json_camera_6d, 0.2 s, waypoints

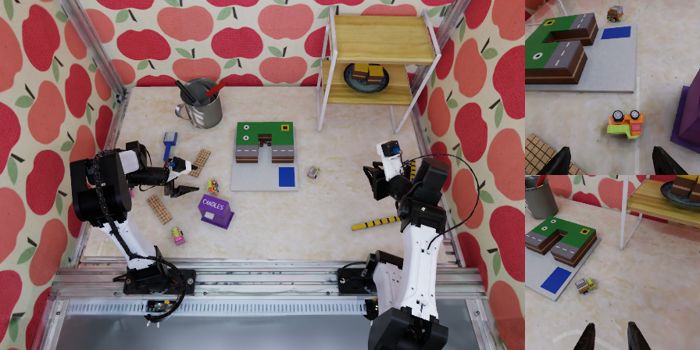R 296 -19 867, -36 -47 81, 91 -37 19, 28. L -218 10 1020, 87 5 48, 13 93 -33, 69. Camera 968, -1 -48 -87
{"right": {"position": [0.296, -0.019, 0.867], "rotation": [-0.206, -0.803, -0.560, 0.910, -0.367, 0.191], "gripper": 0.028}, "left": {"position": [-0.218, 0.010, 1.020], "rotation": [0.471, -0.354, -0.808, 0.129, 0.934, -0.335], "gripper": 0.069}}

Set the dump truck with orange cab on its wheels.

{"right": {"position": [0.296, -0.019, 0.867], "rotation": [-0.206, -0.803, -0.560, 0.911, -0.367, 0.191], "gripper": 0.028}, "left": {"position": [-0.212, 0.015, 1.010], "rotation": [0.410, -0.416, -0.811, 0.137, 0.908, -0.397], "gripper": 0.069}}
